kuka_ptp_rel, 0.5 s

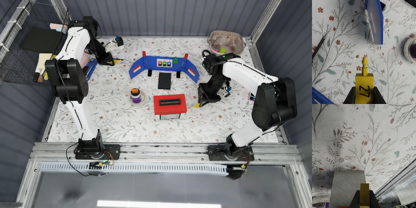R joints 19 91 66 -73 -19 92, 205 -174 97, -24 28 -93, -94 -30 15, 9. L joints 2 113 106 -74 20 64, 413 262 149, 15 -33 -93, -89 -45 1, 21. Camera -196 23 840, 47 2 -88, 1 -100 -1

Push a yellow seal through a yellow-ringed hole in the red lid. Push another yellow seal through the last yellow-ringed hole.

R: PTP_REL {A1 2.55, A2 1.32, A3 1.22, A4 1.40, A5 -0.77, A6 5.76}
R: GRIP(0.0)
L: PTP_REL {A1 -6.26, A2 -18.18, A3 -14.48, A4 -5.92, A5 1.63, A6 -0.10}
L: GRIP(0.0)
